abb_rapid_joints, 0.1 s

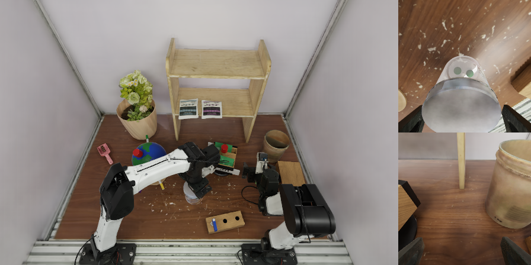R joints 0 89 11 59 0 1, 358 -308 62, 93 0 -37, -1 -100 -1, 93. L joints -56 118 104 -76 0 -6, 227 -22 102, -1 0 -100, -77 -64 0, 94. Camera -125 -42 883, 64 0 -77, 0 -100 0
T_ROB_R: MoveAbsJ [-0.3,89.3,11.2,59.0,-0.5,1.3], vmax, fine, tool0;
T_ROB_R: g_MoveTo 93.3;
T_ROB_L: MoveAbsJ [-55.6,118.2,104.2,-76.1,0.1,-5.7], vmax, fine, tool0;
T_ROB_L: g_MoveTo 94.0;

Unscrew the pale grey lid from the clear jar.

T_ROB_L: MoveAbsJ [-55.0,118.5,104.4,-76.4,0.1,-5.1], vmax, fine, tool0;
